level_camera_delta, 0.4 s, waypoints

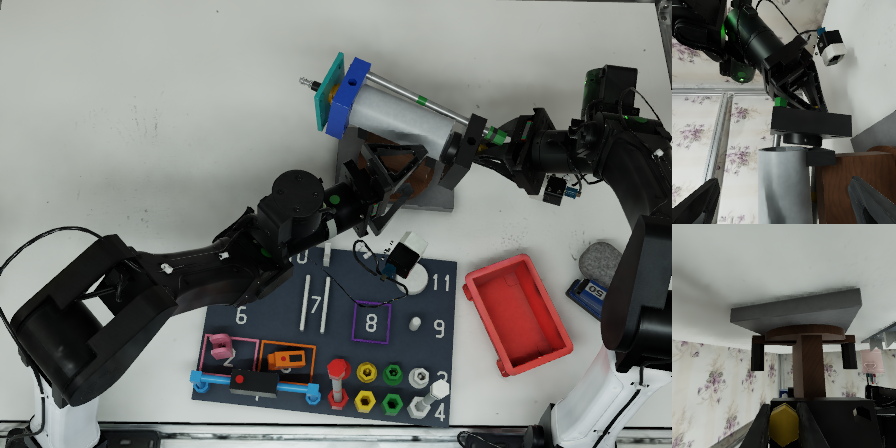R 213 891 435, -74 60 29, -38 -2 -92, 17. L 103 827 371, 87 11 49, -7 99 -10, 89. Camera 990, 1 94 34, 100 -1 0

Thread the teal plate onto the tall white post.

R503486496499502492483 L500500500500500500501
